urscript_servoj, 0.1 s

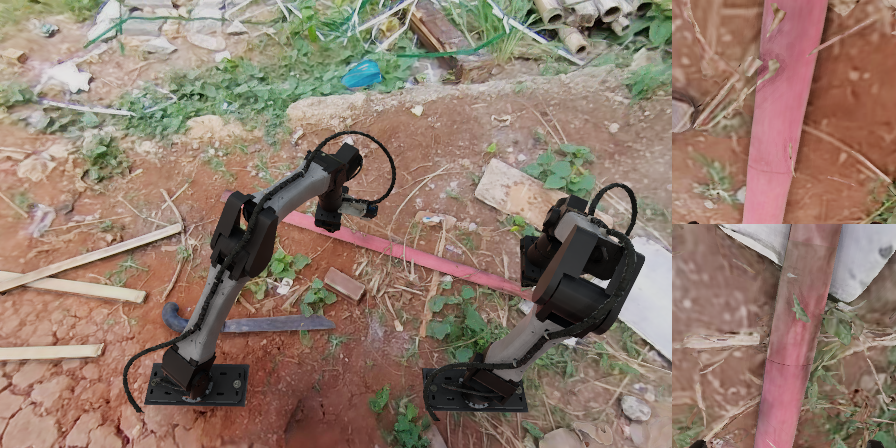R joints -31 105 61 -44 0 69, 273 -458 133, 4 -3 -100, -98 17 -4, 69. L joints -34 142 121 -62 -1 67, 419 12 129, 10 -6 -99, -98 18 -11, 73. Camera -116 -10 1044, 49 2 -87, 2 -100 -1
servoj([-0.5367, 1.8298, 1.0726, -0.7645, 0.0082, 1.2113]) # right
rq_move(67) # right
servoj([-0.5975, 2.4858, 2.1037, -1.0786, -0.0088, 1.1616]) # left
rq_move(56) # left

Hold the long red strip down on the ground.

servoj([-0.5559, 1.8742, 1.0878, -0.7690, 0.0026, 1.2797]) # right
rq_move(68) # right
servoj([-0.6149, 2.5824, 2.2379, -1.1754, -0.0161, 1.2261]) # left
rq_move(57) # left
